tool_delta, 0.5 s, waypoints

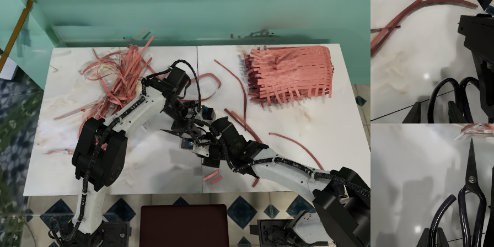R 34 825 230, -63 74 22, 15 -17 97, 8. L 48 812 299, 65 72 -26, -30 -8 -95, 30. Camera 888, 0 93 36, 100 0 0

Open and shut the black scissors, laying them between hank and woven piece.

R500500500500500500492 L498497501501499500488
